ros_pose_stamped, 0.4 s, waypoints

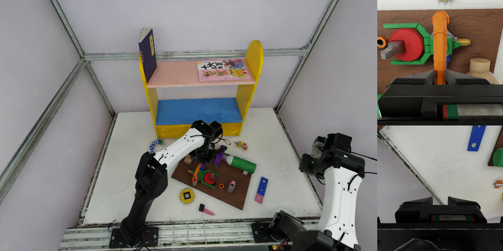R 190 -421 220, 37 -22 -90, 48 88 -2, 26. L 281 3 134, 1 0 -100, 47 88 0, 13. Camera -118 62 877, 65 -1 -76, -3 -100 -2
right_pose: {position: {x: 0.1898, y: -0.4208, z: 0.2198}, orientation: {x: 0.241, y: 0.945, z: -0.063, w: 0.210}}
right_gripper: {position: 0.0264}
left_pose: {position: {x: 0.2808, y: 0.0031, z: 0.1342}, orientation: {x: 0.242, y: 0.970, z: 0.000, w: 0.004}}
left_gripper: {position: 0.0131}

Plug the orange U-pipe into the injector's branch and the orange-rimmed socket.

right_pose: {position: {x: 0.1892, y: -0.4229, z: 0.2198}, orientation: {x: 0.241, y: 0.946, z: -0.069, w: 0.204}}
right_gripper: {position: 0.0266}
left_pose: {position: {x: 0.2808, y: 0.0062, z: 0.1230}, orientation: {x: 0.238, y: 0.971, z: 0.002, w: 0.007}}
left_gripper: {position: 0.0000}
